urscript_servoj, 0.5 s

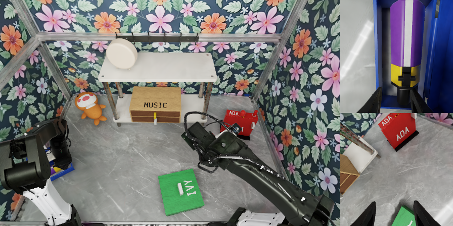R joints 44 70 72 -72 39 90, 250 -214 246, 63 -27 -73, -68 -66 -33, 54. L joints 19 104 68 -58 -13 -106, 272 438 42, -17 20 -96, 83 56 -3, 42. Camera -130 -44 883, 64 -1 -76, 0 -100 1
servoj([0.7740, 1.2157, 1.2541, -1.2601, 0.6795, 1.5691]) # right
rq_move(110) # right
servoj([0.3282, 1.8235, 1.1833, -1.0133, -0.2286, -1.8547]) # left
rq_move(143) # left

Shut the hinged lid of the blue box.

rq_move(108) # right
servoj([0.3305, 1.7464, 1.3296, -1.1571, -0.2679, -1.4379]) # left
rq_move(142) # left
